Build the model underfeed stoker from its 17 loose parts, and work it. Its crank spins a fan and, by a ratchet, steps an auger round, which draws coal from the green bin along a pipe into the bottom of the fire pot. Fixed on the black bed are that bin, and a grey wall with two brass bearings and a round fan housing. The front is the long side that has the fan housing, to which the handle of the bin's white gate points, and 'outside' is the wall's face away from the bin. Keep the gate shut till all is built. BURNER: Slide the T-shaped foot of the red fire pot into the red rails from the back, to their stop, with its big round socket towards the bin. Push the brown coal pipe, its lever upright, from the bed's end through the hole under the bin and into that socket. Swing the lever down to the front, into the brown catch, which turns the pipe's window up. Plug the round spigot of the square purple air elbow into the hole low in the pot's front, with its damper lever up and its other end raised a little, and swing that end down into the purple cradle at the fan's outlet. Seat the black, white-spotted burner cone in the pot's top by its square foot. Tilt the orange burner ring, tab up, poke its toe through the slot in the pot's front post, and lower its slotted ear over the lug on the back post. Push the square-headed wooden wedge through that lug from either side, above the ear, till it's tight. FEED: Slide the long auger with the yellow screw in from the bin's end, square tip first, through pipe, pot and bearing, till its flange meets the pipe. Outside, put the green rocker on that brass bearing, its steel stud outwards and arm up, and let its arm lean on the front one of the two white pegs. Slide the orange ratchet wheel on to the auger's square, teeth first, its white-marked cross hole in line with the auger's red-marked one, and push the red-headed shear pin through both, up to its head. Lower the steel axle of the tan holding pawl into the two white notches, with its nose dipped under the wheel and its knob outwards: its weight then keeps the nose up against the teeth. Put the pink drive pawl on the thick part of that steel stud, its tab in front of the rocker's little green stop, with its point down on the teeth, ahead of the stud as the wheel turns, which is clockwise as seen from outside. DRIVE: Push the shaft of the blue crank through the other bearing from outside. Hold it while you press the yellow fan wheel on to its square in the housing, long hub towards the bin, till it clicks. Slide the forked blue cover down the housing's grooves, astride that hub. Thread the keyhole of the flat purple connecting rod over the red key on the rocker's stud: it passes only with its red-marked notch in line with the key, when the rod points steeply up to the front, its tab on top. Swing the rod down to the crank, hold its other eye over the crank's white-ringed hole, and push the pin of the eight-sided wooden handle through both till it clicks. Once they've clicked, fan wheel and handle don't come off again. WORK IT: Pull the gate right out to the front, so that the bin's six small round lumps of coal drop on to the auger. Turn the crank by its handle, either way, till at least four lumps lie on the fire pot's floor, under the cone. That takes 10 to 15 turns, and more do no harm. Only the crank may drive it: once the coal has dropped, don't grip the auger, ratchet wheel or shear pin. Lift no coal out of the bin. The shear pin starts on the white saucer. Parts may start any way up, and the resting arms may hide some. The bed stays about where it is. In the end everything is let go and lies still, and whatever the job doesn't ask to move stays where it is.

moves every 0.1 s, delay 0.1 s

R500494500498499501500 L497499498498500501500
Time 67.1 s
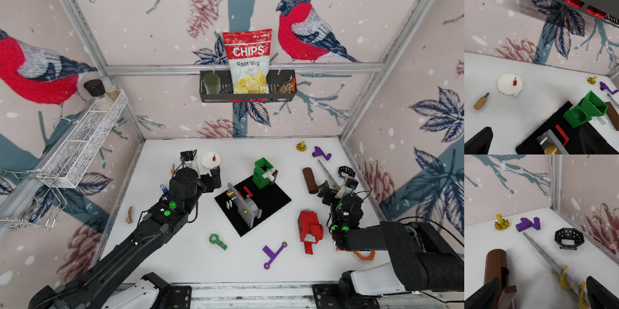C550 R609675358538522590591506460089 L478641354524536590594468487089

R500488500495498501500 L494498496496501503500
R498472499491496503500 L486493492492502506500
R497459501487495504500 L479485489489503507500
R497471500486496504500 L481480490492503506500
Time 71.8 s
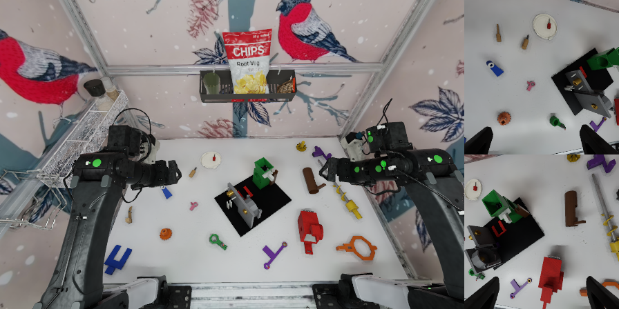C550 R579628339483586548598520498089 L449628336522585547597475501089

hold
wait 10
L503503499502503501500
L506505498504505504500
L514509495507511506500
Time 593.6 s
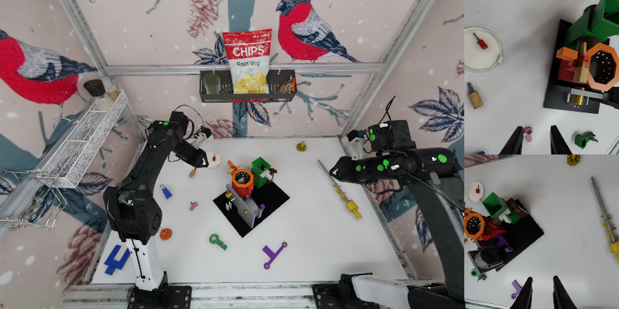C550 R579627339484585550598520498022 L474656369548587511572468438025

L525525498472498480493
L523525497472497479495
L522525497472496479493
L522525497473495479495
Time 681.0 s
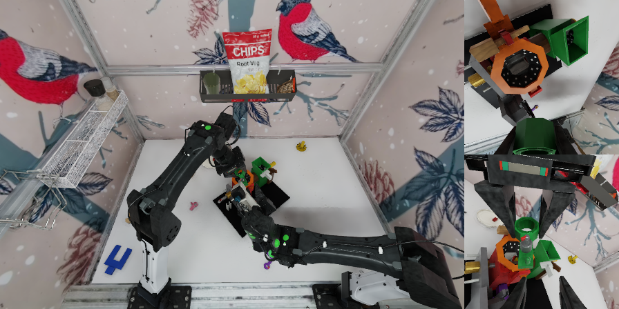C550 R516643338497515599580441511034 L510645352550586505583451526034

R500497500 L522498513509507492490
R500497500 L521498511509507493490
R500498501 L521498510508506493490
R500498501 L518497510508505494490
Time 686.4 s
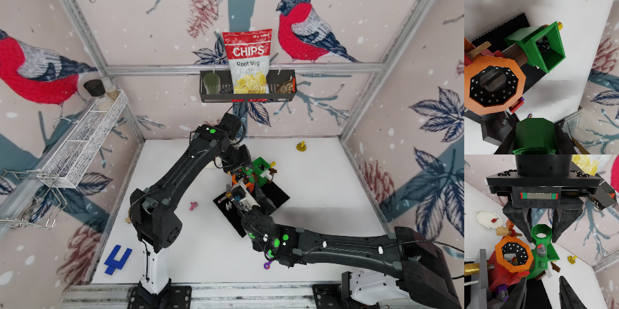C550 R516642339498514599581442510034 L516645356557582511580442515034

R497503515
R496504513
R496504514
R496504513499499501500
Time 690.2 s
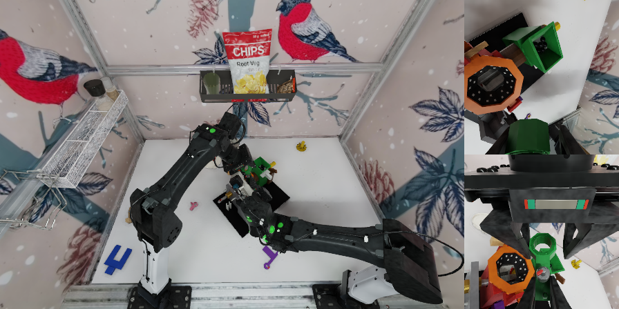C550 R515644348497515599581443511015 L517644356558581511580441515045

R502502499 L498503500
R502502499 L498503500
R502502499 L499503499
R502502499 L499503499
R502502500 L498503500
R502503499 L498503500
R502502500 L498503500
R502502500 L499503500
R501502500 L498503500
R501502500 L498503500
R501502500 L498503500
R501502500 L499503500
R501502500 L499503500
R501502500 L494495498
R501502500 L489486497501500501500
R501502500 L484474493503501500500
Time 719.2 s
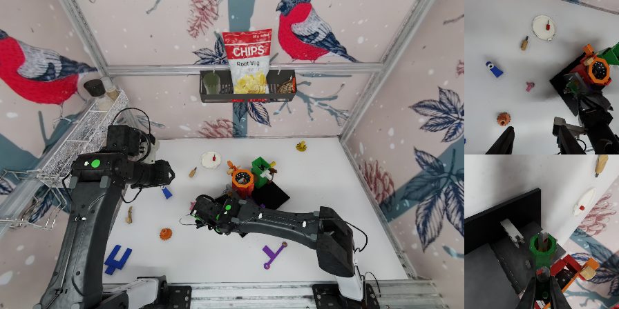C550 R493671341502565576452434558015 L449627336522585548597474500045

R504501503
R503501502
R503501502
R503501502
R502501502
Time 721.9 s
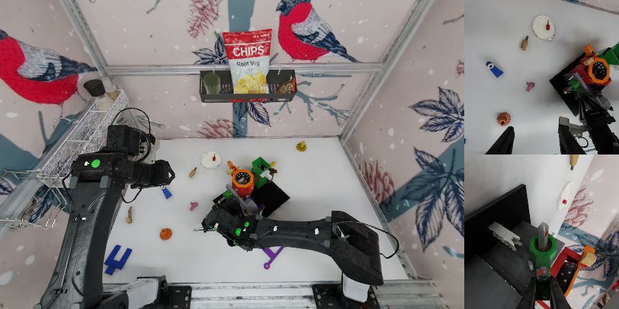C550 R497673341490547588466415541015 L449627336522585548597474500045

R507502504509503504490
R508502504508503502490
R507501505505503500490
R507500505503503499490
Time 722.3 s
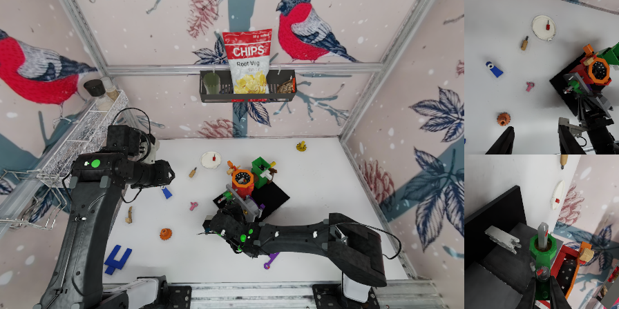C550 R497674341487539591470411535015 L449627336522585548597474500045

R507500505503504499490
R507500505503504499490
R507500505503504499490
R507500505503504498490
R507500505502503498490
R507500505503504498490
R507500505503504499490
R507500505502504499490
R507500505502504499490
R507500505503504498490
R507500505503504498490
R507500505502504498490
R507500505502504499490
R507500505503504498490
R507500505502504498490
R507500506502504498490
R508501506502504498490
R509501507502504498490
R509501507502504498490
R509501507502504498490
R509501507502504498490
R509501507502504498490
R509501507502504499490
R508501507502504499490
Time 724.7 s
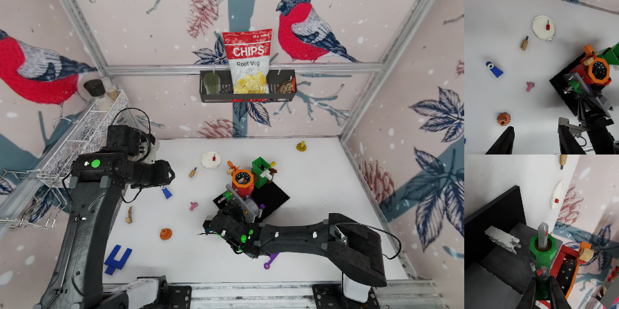C550 R497674341487539591470411534015 L449627336522585548597474500045

R508501506502504499490
R508501506502504498490
R508501506502504498490
R508501506502504498490
R508501506502504498490
R508501506502504498490
R508501506502503498490
R508501506502503499490
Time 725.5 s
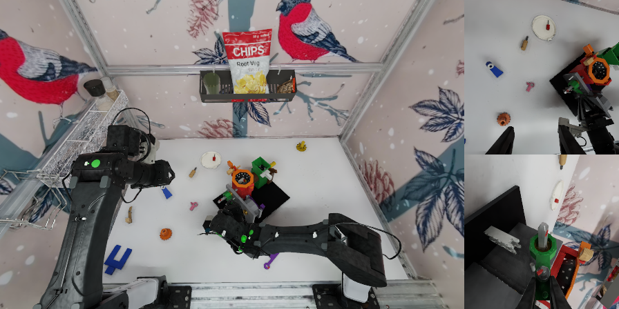C550 R497674341487539591470411534015 L449627336522585548597474500045

R507501506501503499490
R507501506501503498490
R507500506501503498490
R507500506501503498490
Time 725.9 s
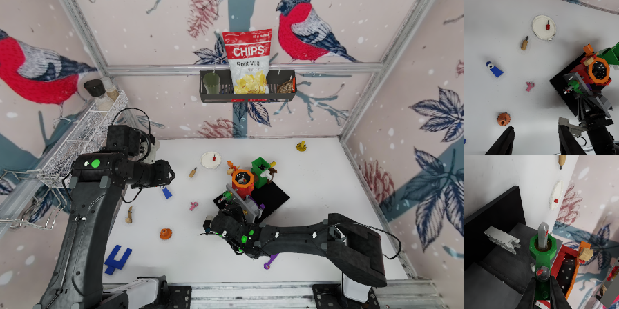C550 R497674341487538591471410534015 L449627336522585548597474500045

R507501506501503498490
R507500506501503498490
R507500506501503498490
R507500506501503498490
R505500504501502499490
R502500502500501499490
R500500500500500500490
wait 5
R500500501500501499490
R500500501499503498490
R499499501499504496490
R499499501499505496490
R499500501499505496490
R500500501500505497490
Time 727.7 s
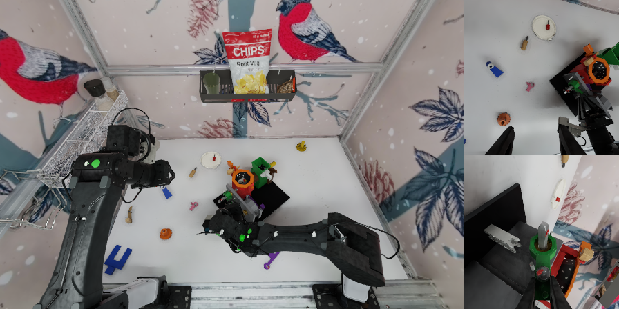C550 R498674341490540591469412535015 L449627336522585548597474500045

R497500498
R499500499
R500501501
R501501501
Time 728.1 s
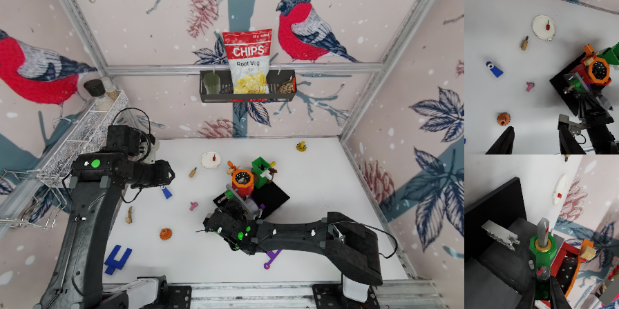C550 R498673342493541591468413536015 L449627336522585548597474500045

R501501501
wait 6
R500500501
R500500500500500500490
R500500500500500500514
R500500500500500500505
hold
R493504495497496500500
R493504495497496500500
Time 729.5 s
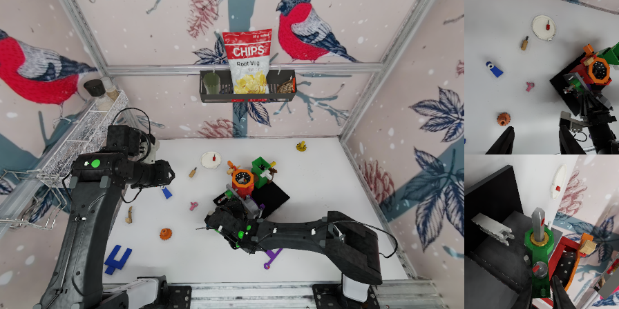C550 R500672343496538592469412535021 L449627336522585548597474500045

R493504495497496500500
R493504495497496500500
R493504495497496500500
R493504495497496500500
R493504495497496500500
R493504495498496500500
R493503495498496500500
R493503496498497501500
R493503496498497501500
R493503496498497501500
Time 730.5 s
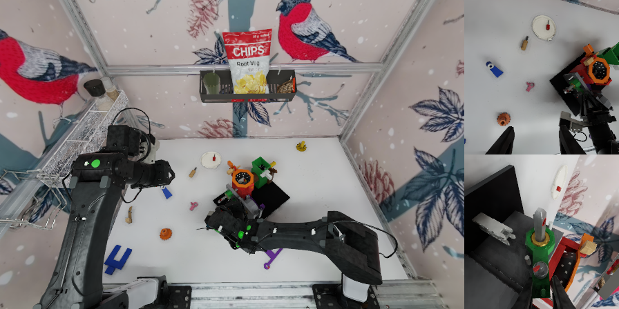C550 R500673343496539592468412536021 L449627336522585548597474500045

R494503496498497501500
R493503496498497501500
R493503496498497501500
R493503496498497501500
R493502496498497501500
R494502491497497501500 L499508497497502503500
R495501486497497501500 L498516493493504506500
R493492478498497503500 L496526490489507510500
R491482474498498505500 L494535487485510513500
R489469474496498509500 L493540486483513515500
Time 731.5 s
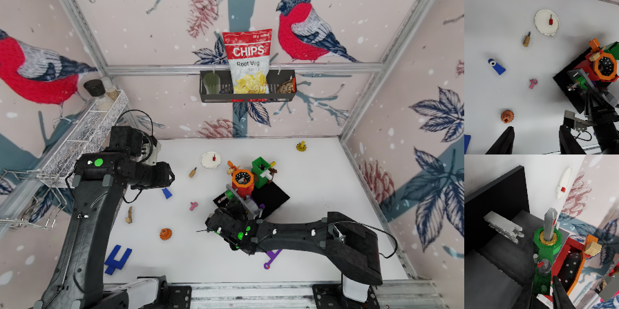C550 R501674341497541591466414538020 L448631335519588544598479499045

R488457476493498514500 L492541484482514516500
R492448488491501518500 L492537484483514515500
R495446496489502520500 L492533485484514514500
R497453500488503519500 L492527486486513513500
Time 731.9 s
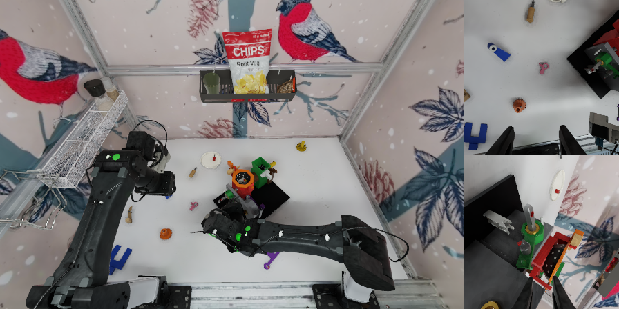C550 R498661337494545589475413542020 L446643331510596525599492488045

R499457502484504518500 L492529485485514513506
R500458504482505518500 L492532484483516514506
R498469500485503515500 L493526486486513511500
R501473499484504515500 L492526486485514511500
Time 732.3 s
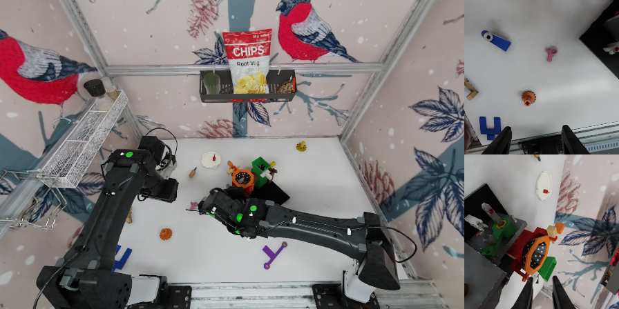C550 R498648341493552585491415551020 L445650329503599514597500478050

R505479498481504513500 L491527484484515512500
R512473500481507516500 L492530484483516512500
R517471501483508518500 L492531484482516512500
R518482496484507515500 L492524485484514510500
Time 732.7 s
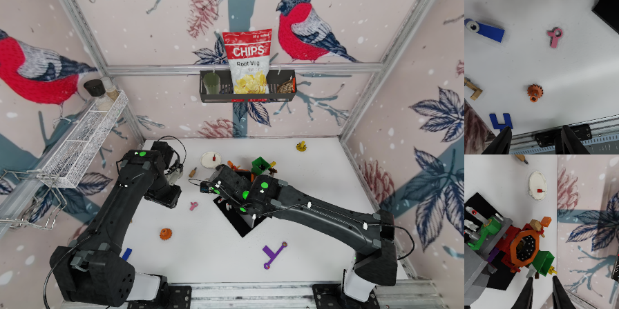C550 R503636345492562578510423563020 L443659326493600500593506463050

R522485492485507515500 L492522488486515510505
R526479491486508518500 L492523489486515509505
R525478491489507518500 L493522490488514508500
R530480490489509520500 L493524490486515509500
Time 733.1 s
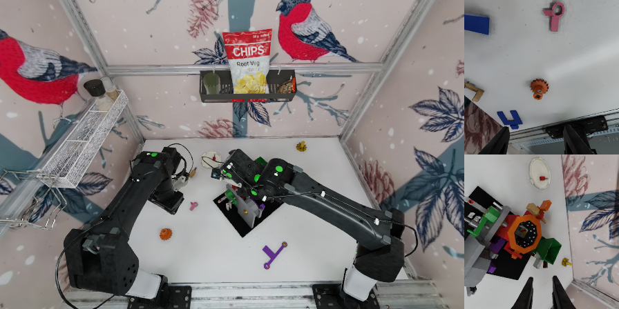C550 R512635346495570571521431570020 L441665324486599491587508452055

R532485489489510520500 L493524489486516509500
R524493489490508517500 L493520490487514508500
R526499490489510517500 L492522488485515509500
R526502492488512518500 L491523487483516509500
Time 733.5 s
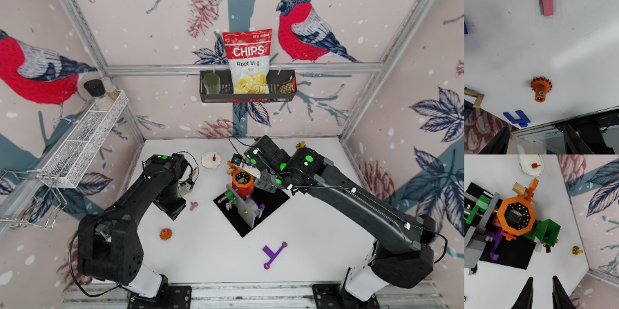C550 R524630347494575566539441571020 L440672323477596483580508440055

R531501493487515520500 L491528485481518510505
R533497494488516522500 L490530484480519510505
R531495492489516523500 L488528484483517509500
R529496492490516523500 L487526485486515507500
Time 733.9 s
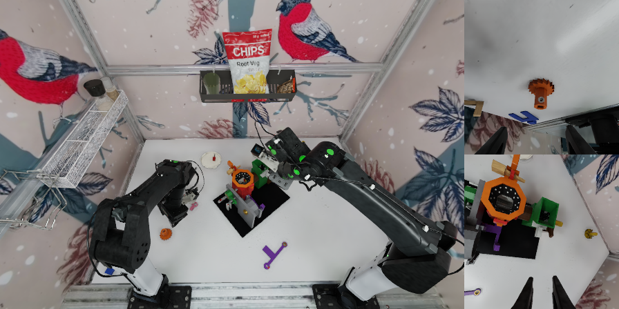C550 R540632348496581558562456565020 L437681320465589472567503426059

R527497493490517522500 L486519486490510505500
R525498493491517522500 L486514489493506504500
R523498494492517522500 L490507492495503503500
R523498494492517522500 L492504492495502502500
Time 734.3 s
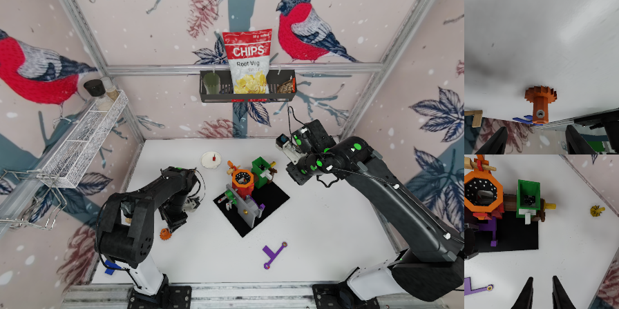C550 R552632348496585553579470554020 L435686318460587471562502421059

R522495494493518522500 L496500492495500501500
R522495495494518522500 L499499490495499499500
R521495493495518522500 L500498489494499499500
R521495493495518522500 L499498490494499499500
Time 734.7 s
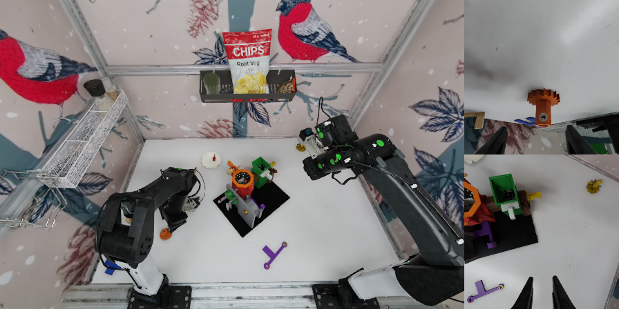C550 R564632349495587549593486535020 L435687319460588472561503421059

R519493490496517522500 L499498490494499500500
R517493488497517522500 L499498490495499500500
R506494488498510518500 L499498490494499500500
R500492484499508517500 L499498490494499500500
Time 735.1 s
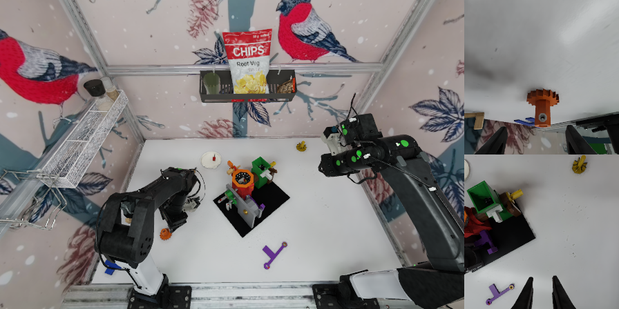C550 R577632347492588546599504510020 L435687319461588472561502421059

R495491482499506516500 L499498490494499500500
R496491480499506516500 L499498490494499500500
R495492484500504514500 L499498490494499500500
R492493485500502512500 L499498490494499500500
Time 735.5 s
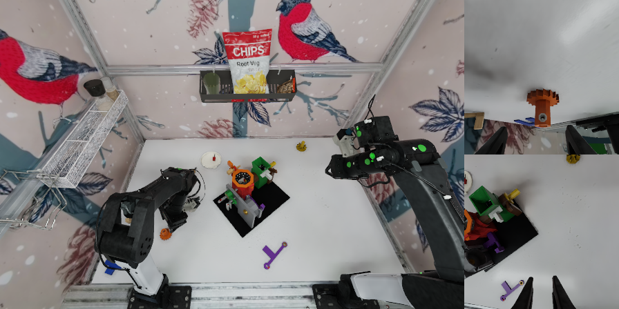C550 R579630343488588545599512501020 L435687319461588472561502421059

R489494487500501511500 L498498490495499500500
R489494488501500511500 L499498492496499500500
R489495490501499509500 L499498495
R490495492502499508500 L499498496
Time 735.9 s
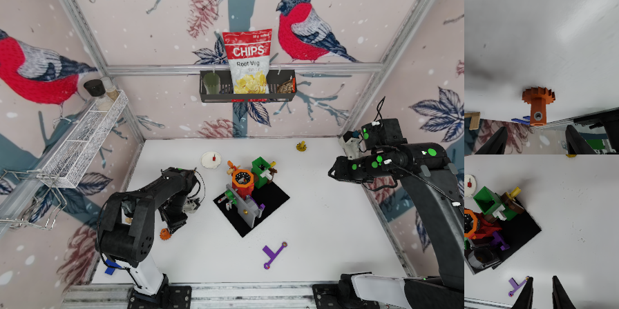C550 R580630340485588545598518497020 L435687317461587469562500421059

R488495495502498507500 L498498497
R491494498504498504500 L498499497
R494492500506497502500 L499499498
R496490501507497500500 L499499498
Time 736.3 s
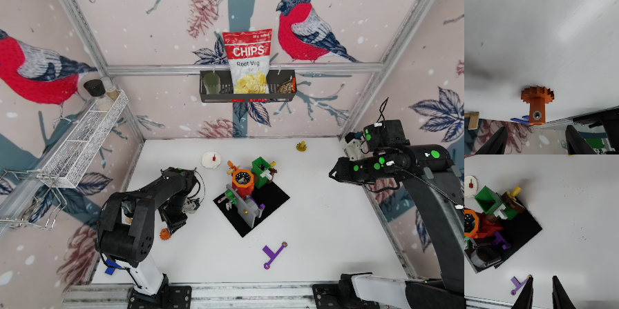C550 R580629339485588545598519496020 L435687317461587468562499421059

R496490501507497500500 L499499498
R495491502506497501500 L499499498
R493492502506497502500 L499499498
R492492502506497502500 L499499498
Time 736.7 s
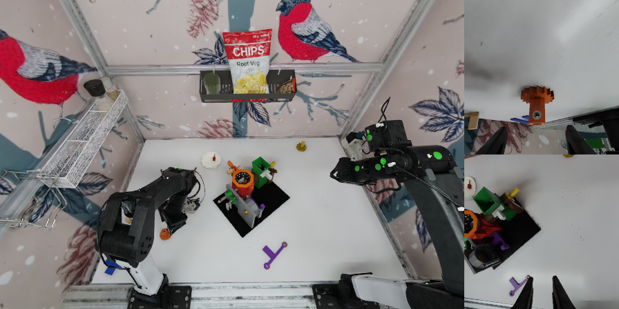C550 R580629338486588545598518495020 L435687317461586468562499421059

R492492502506497502500 L499499499
R492492502506497503500
R492492502506497503500
R492492502506496503500
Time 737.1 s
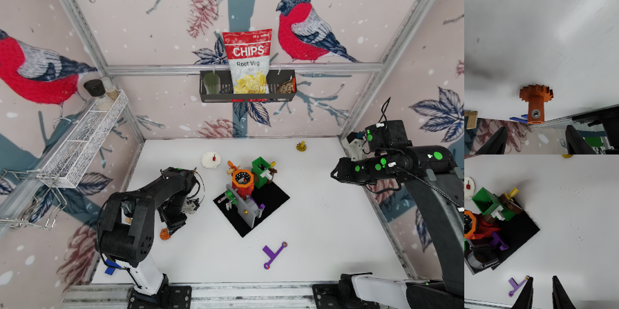C550 R581629338487588546598517495020 L435686316461586467562498422059

R491492502506496503500
R491493503505496503500
R491493503505496503500
R491493503505496503500
R491493503505496503500
R491493502505496503500
R492493502505497503500
R493494501504497503500
R494496501503498502500
R494498501502498502500
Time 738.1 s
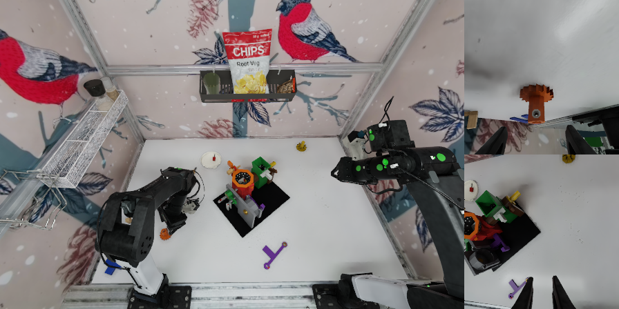C550 R581627339486587548598518496020 L435686316461586467562498422059

R494498501502498502500
R494498501502498502500
R494498501502498502500
R494498501502498502500
R494498500502498502500
R495498500501498502500
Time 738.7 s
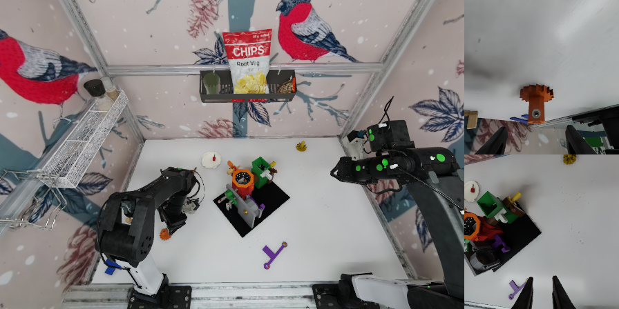C550 R580627339486586549598518497020 L435686316461586467562498422059

R497498500
R498499500
hold
hold
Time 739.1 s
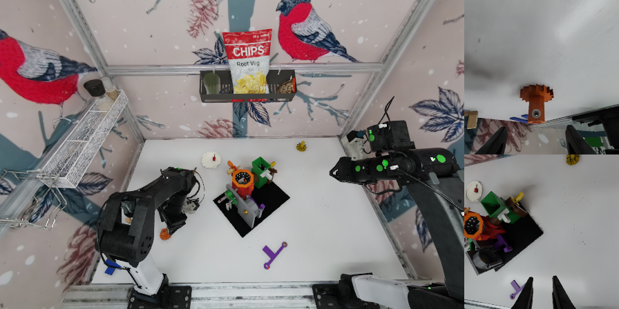C550 R579627339484586549598519498020 L435686316461586467562498422059

hold
L498503498
L496506497
L493511495
L492514494
L492515495
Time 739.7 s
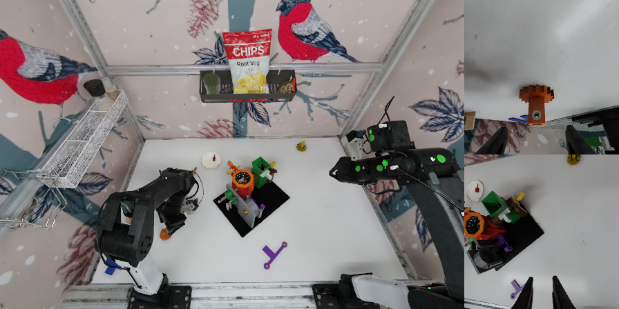C550 R579627339484586549598520499020 L434687315462586466563498423059

L494512498
L495511499502501500500
L495511499
L494511498
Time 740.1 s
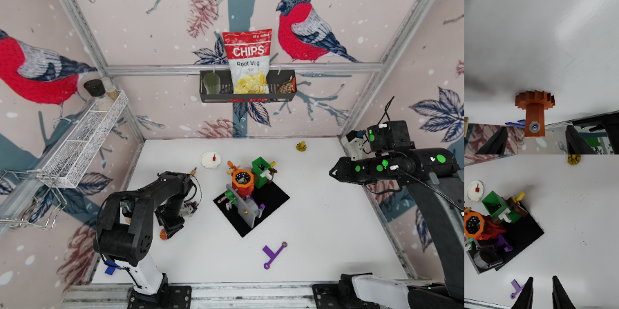C550 R579627339484585549598520499020 L432690314462586465564497423059

L494510498
L495509499
L495508499
L496507500
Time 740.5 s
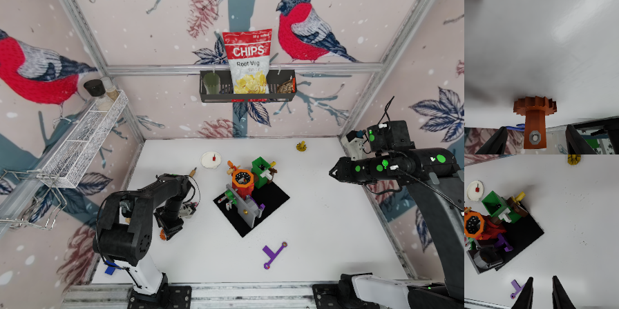C550 R579627339484585549598520499020 L431693313463586466565497424059

L496505499
L497504500
L497504499
L497503499
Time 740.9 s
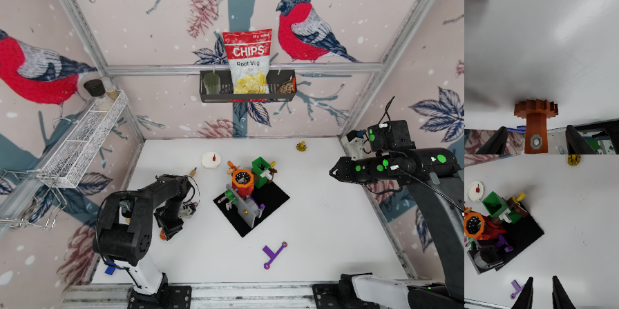C550 R579627339484585550598520499020 L431693314463587466565498424059

L497503499
L497503498
L497503498
L497503499
L497503499
L497503498
L497503499
L497503498
L495505497500503503500
L493507496500504504500
L493507496500504504500
L494506498500504503500
L496504500501503502500
L498501501501502501500
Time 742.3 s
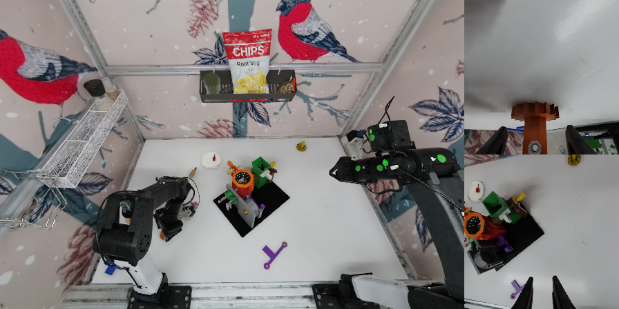C550 R579627339484585549598520499020 L430694313462586466564498423059

L501499502501501500500
L501499502
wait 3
L500500501500501500460
L500499501500501500460
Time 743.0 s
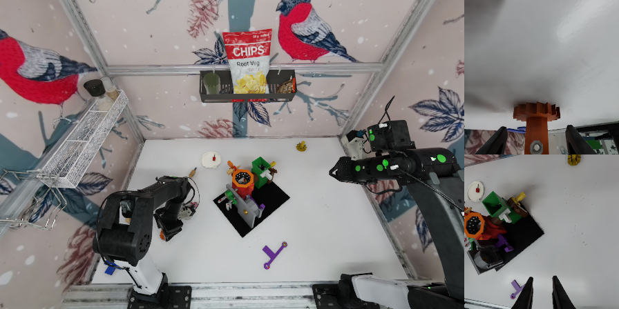C550 R579627339484585549598520499020 L430694313462586467564499423041

L500499501500501500460
L500500501500501500480
L500500500500501500481
L500500500500501500481
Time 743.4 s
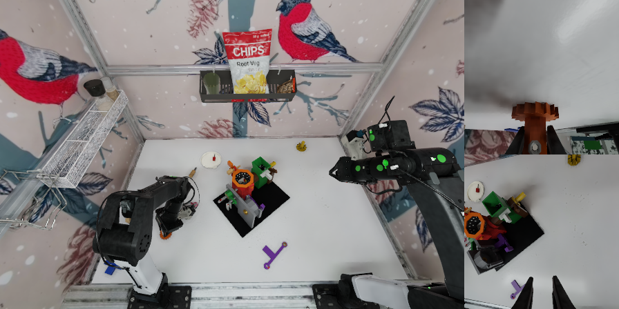C550 R579627339484585549598520499020 L430694313462586467564499423020

L500500500500501500481
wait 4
R497498503500497501500 L500493501501500500490
R494496505499495501500 L500486502502500500490
R488502518500490501500 L503481503505498498490
R484510527500486500500 L505477503507497497490
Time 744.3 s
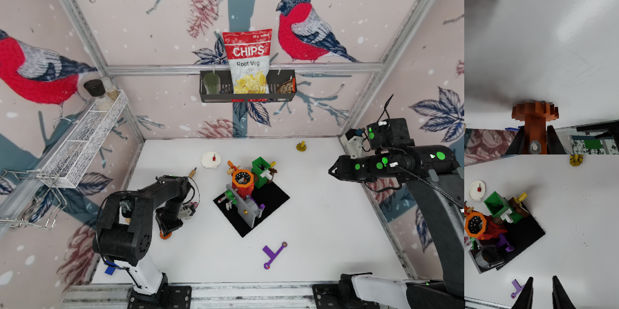C550 R578626341481585549598520502020 L430693314462586467563499423020

R486513525500488500500 L505480502506496497490
R485517528501488500494 L508488500506496495490
R485518528503488500494 L511495499507494493490
R483524531502487500500 L513498499509493491490
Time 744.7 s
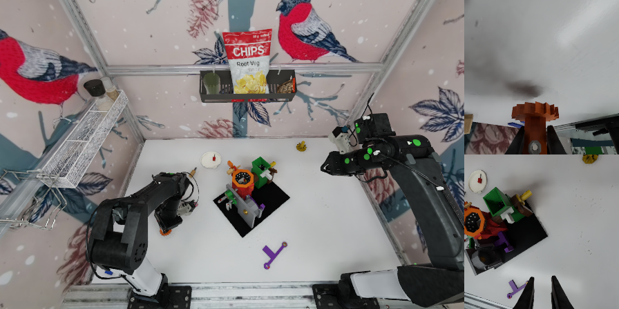C550 R575632348478587543598520510017 L432689315465589472564501423020

R485524526501489500500 L511499499508494492490
R484527528500488500500 L513500502510494491490
R483525531502487500500 L515501505512493489490
R481526536503486501500 L517500507514492487490
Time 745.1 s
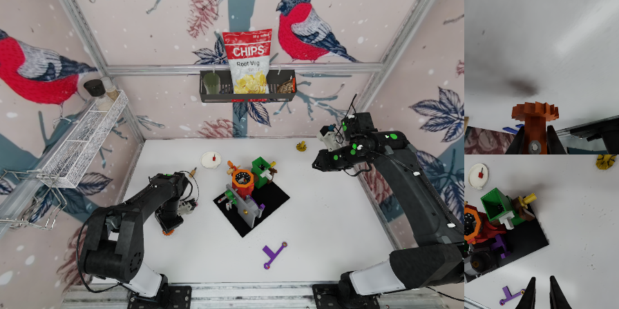C550 R572639356474588540596519520015 L435688315472593476567501425020

R484518527503489501500 L514500507511493490490
R484516527503489501494 L514500508511493490490
R483515528504489501494 L514501508511493489490
R481520534504487502500 L516500508513493487490
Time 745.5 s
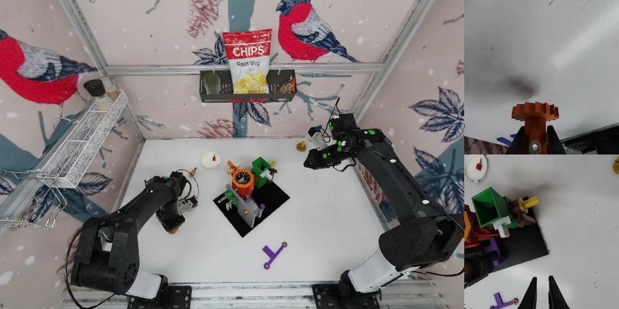C550 R569647364471589536594519529011 L439688316481597484569501428020

R484519526503490502500 L513499508512494489490
R484520526502490502500 L514499509512494488490
R483519528503489502500 L516499510513494487490
R480522533503487502500 L518499511514493486490
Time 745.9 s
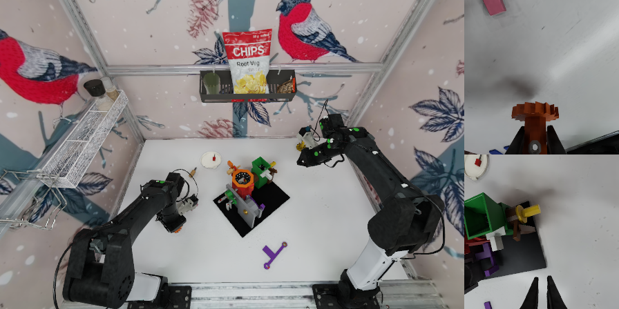C550 R565655374467588533590519538010 L443688316492599493572500431020

R483520525502489502500 L515498511512494488490
R483522523501489502500 L515498512512495488490
R482522524501489502500 L516498513513495487490
R480525529502487502500 L518497512515495485490
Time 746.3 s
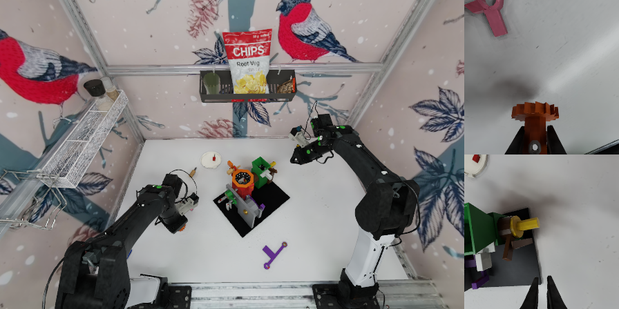C550 R562663382464588530586520546010 L446688317502600501574499433020

R483523520501490502500 L515496513513495487490
R482527516499489502500 L517496514513496486490
R480528515499488502500 L518496515514497485490
R478530519499487503500 L520496515515497484490
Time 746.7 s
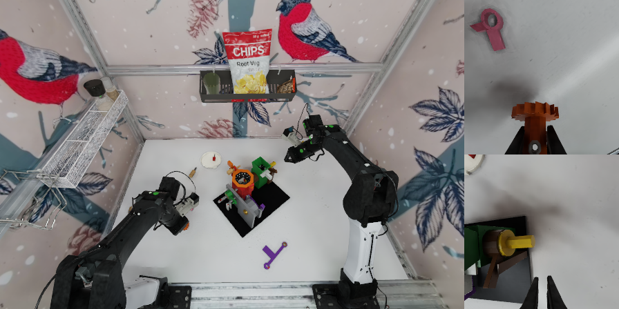C550 R559671389461588527582520553010 L450687318511599508575498434020

R476535514498487503490 L523493517518497481490
R475535510498487503490 L527491520521498479490
R478512500500491503500 L529489521522499477490
R481490493502495503500 L531486523523501476490
